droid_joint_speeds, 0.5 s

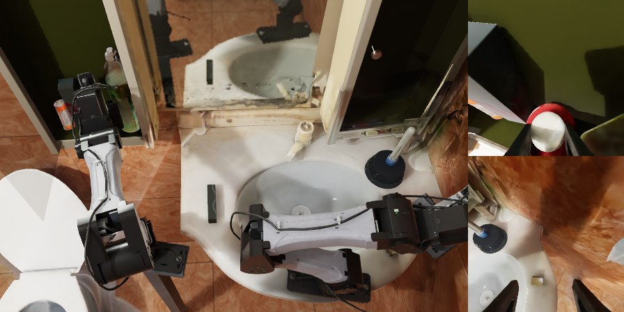R joints -83 38 55 -64 -24 -24, 97 -406 251, 49 -56 -67, -75 -67 0, 58. L joints 27 59 41 -16 -3 0, 293 396 198, 70 43 -56, 50 -87 -5, 35. Camera -271 -38 1051, 49 8 -87, 15 -99 0

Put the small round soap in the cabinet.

[0.00, 0.00, 0.00, 0.00, 0.00, 0.00, 0.37, 0.00, 0.00, 0.00, 0.01, -0.01, 0.00, 0.46]
